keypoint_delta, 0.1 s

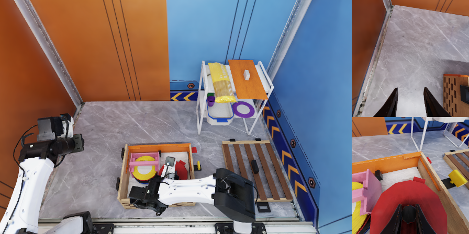R -18 755 342, 24 53 82, 97 -3 -26, 21. L -411 653 429, -11 77 62, 98 -1 18, 40. Camera 891, -1 76 65, 100 1 0

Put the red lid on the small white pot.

R501500500506500499494500502 L500500500496501499505500501
